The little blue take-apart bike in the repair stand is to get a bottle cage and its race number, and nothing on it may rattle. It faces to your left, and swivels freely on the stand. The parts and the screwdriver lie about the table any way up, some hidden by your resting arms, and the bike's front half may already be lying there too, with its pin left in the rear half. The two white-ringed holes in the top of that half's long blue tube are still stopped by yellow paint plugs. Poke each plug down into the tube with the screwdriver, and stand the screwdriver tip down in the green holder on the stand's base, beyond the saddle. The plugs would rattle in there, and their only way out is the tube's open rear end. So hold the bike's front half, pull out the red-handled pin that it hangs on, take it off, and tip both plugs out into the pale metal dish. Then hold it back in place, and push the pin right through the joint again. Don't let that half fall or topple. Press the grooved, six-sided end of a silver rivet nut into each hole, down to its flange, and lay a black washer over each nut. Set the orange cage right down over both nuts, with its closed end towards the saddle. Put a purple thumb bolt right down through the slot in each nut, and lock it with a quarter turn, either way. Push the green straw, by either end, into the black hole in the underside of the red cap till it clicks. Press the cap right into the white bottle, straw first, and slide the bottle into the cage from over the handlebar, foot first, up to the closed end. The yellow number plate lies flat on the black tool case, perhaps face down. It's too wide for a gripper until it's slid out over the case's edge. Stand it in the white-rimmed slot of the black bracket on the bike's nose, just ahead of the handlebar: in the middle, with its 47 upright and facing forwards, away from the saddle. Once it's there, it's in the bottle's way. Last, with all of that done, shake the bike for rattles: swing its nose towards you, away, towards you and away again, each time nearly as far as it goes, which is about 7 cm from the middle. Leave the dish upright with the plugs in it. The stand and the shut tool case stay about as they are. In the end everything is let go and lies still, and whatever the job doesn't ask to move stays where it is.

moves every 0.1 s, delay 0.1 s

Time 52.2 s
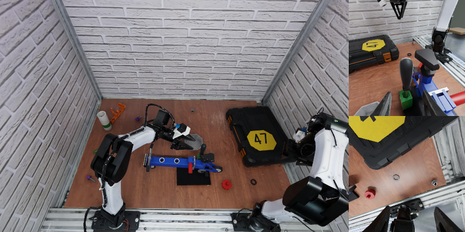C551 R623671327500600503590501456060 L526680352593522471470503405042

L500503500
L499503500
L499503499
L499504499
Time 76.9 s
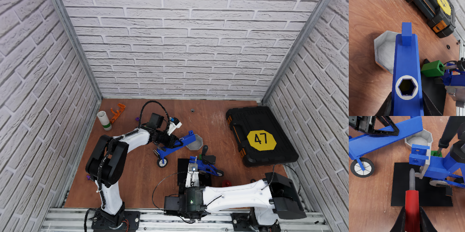C551 R519694315503565576600501495017 L512703367579561505547445431034

L504507494480501506490
L503508493479501506490
L502505491481500506490
L502501492483499505490
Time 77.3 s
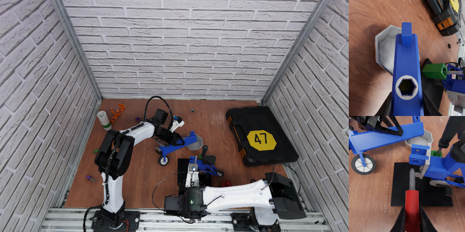C551 R519694315503565576600501495017 L514706368574567495551438440034

L502497491485499505490
L502495493486498505490
L501495494486498505490
L501496494486498505490
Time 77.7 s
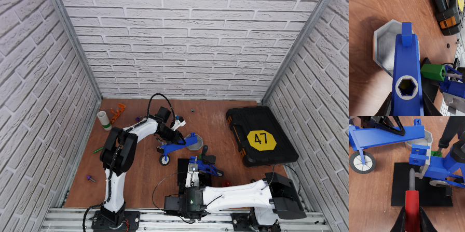C551 R519694315503565576600501495017 L515706368572568489554435447034

L500497494486498506490
L500498494486497506490
L500497493486497506490
L499497493485497506490
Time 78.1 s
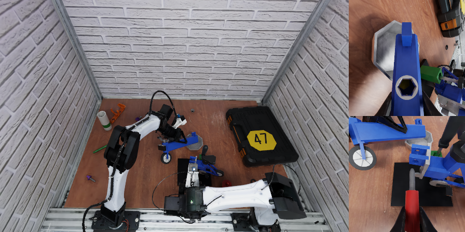C551 R519694315503565576600501495017 L516705369570570485557432454034

L499497493485497507490
L499497493485497508490
L499496492484497509490
L498495491484496510490
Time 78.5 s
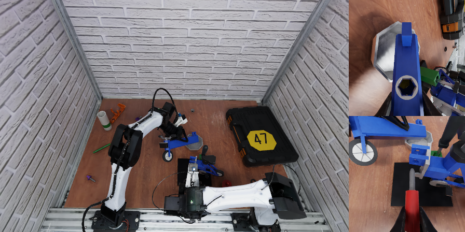C551 R519694315503565576600501495017 L518705370567571480562431462034

L497495490483496511490
L496496488483496512490
L496496488482496512490
L495496487482496513490
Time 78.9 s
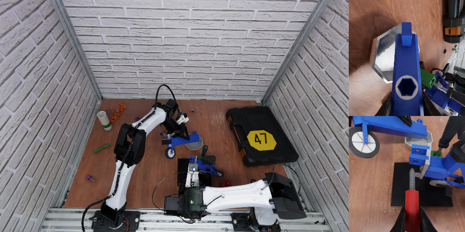C551 R519694315503565576600501495017 L519703372563574476568433470034

L495496486481496513490
L494495485481495514490
L492497483483496511490
L490498481486497509490
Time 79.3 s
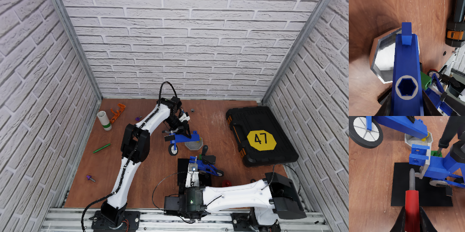C551 R519694315503565576600501495017 L521702373559576472573435478034

L489499481489499507490
L491498485491499506490
L492498487492500505490
L493498488493500504490
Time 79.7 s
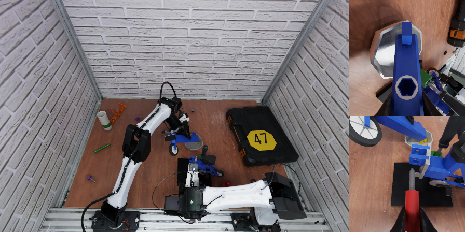C551 R519694315503565576600501495017 L520702371556576468576437482034

L494498489494500504490
L494499490495500503490
L496499493496500502490
L498499496
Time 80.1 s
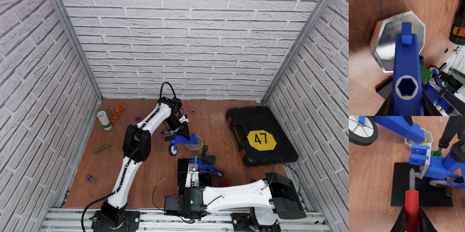C551 R519694315503565576600501495017 L519702369554576465577438485034

L499499498
hold
hold
hold
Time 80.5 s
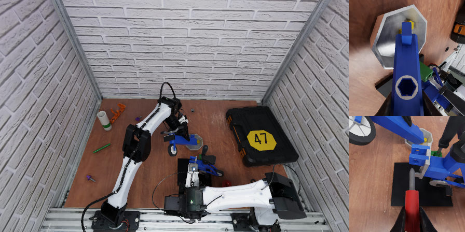C551 R519694315503565576600501495017 L518702368554576464578439486034

L501495501
L501490501
L501483501501500499490
L501478499
L498472497505502495490
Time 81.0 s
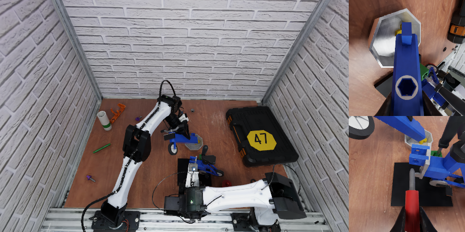C551 R519694315503565576600501495017 L519697369554577466577438484034

L495468496510504491490
L490472493514509488490
L489466496521513484490
L488468501525516481490
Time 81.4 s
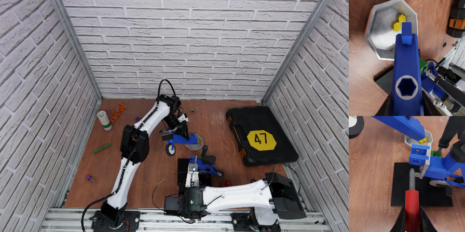C551 R519694315503565576600501495017 L516695366555576466574436477034

L487477502526518481490
L487485501525520482490
L487489498525521483490
L488489497526521483490
